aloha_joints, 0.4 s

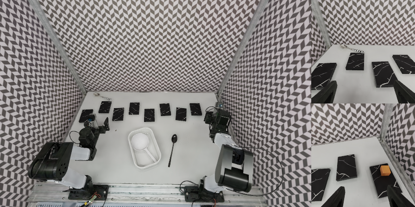R joints -16 85 42 19 -6 0, 424 -410 149, 89 -15 -44, -19 -98 -4, 65. L joints 0 89 15 66 -1 0, 384 312 124, 99 3 -14, 3 -100 1, 92. Camera -104 -59 890, 63 2 -78, 2 -100 -1
[0.008, 1.560, 0.269, 1.158, -0.020, -0.008, 1.00, -0.282, 1.492, 0.725, 0.329, -0.101, -0.007, 0.70]

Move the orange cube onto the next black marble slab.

[0.008, 1.560, 0.269, 1.158, -0.020, -0.008, 1.00, -0.379, 1.763, 1.167, -0.235, -0.164, -0.144, 0.70]
